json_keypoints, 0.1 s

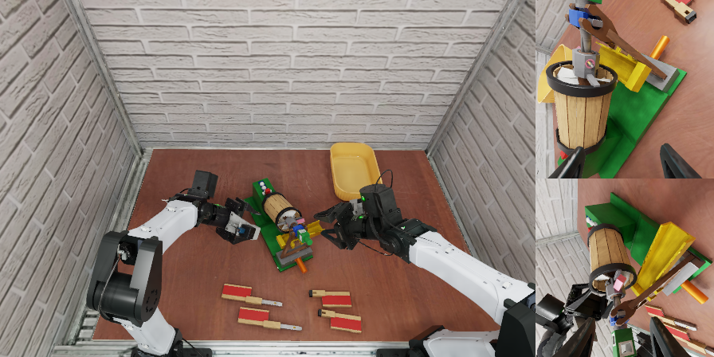R 300 -78 184, 42 67 -61, -49 -40 -78, 52. L 328 111 135, 15 -78 -61, -72 34 -61, 65. Camera -131 70 901, 63 0 -77, 0 -100 0
{"right": {"points": [249.2, -159.1, 256.4, 317.6, -64.0, 211.9, 282.5, -92.5, 155.6]}, "left": {"points": [310.1, 204.5, 208.1, 297.0, 125.1, 109.3, 358.2, 96.2, 161.4]}}

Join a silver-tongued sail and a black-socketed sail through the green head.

{"right": {"points": [243.4, -162.9, 254.7, 304.0, -63.2, 208.1, 276.5, -101.0, 150.5]}, "left": {"points": [290.0, 219.3, 192.4, 268.9, 143.7, 92.2, 338.1, 117.6, 133.0]}}
